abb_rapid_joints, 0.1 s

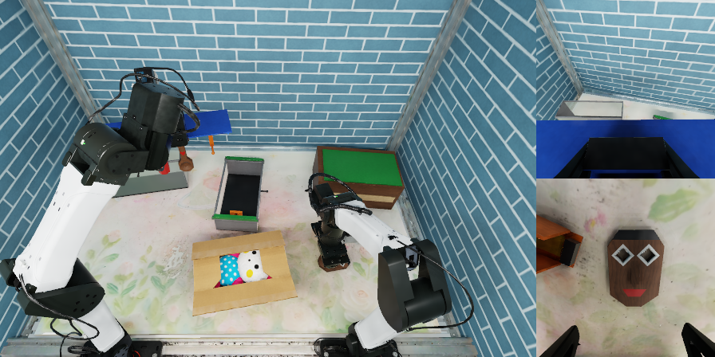R joints 17 89 60 -60 4 96, 257 -243 72, 3 -7 -100, -98 -17 -2, 88. L joints -40 99 138 -73 -48 -26, 364 163 469, 90 20 -39, 21 -98 0, 56. Camera -132 -48 875, 64 -2 -77, -1 -100 2
T_ROB_R: MoveAbsJ [16.5,88.6,60.4,-60.2,4.2,96.3], vmax, fine, tool0;
T_ROB_R: g_MoveTo 87.6;
T_ROB_L: MoveAbsJ [-40.2,98.7,137.7,-72.9,-47.6,-26.2], vmax, fine, tool0;
T_ROB_L: g_MoveTo 56.0;

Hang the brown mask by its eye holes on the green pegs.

T_ROB_R: MoveAbsJ [16.3,88.4,60.2,-61.5,4.6,96.0], vmax, fine, tool0;
T_ROB_R: g_MoveTo 88.0;
T_ROB_L: g_MoveTo 14.4;
